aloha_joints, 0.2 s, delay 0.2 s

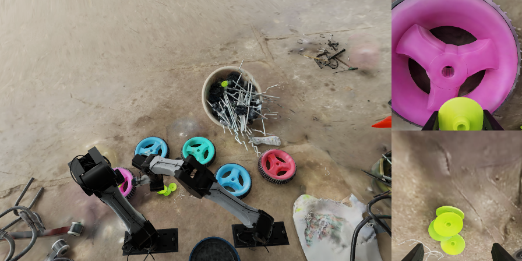R joints 57 160 125 -52 0 -41, 283 218 86, 2 4 -100, 99 14 3, 69. L joints 38 124 56 -12 4 1, 286 419 106, 17 4 -98, 58 -81 6, 44. Camera -130 34 1160, 56 -2 -83, -6 -100 -1
[0.657, 2.167, 0.970, -0.215, 0.071, 0.023, 0.46, 0.991, 2.798, 2.184, -0.910, 0.004, -0.724, 0.73]

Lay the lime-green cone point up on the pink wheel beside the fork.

[0.655, 2.162, 0.965, -0.143, 0.028, 0.000, 0.41, 0.991, 2.806, 2.186, -0.965, 0.013, -0.739, 0.74]
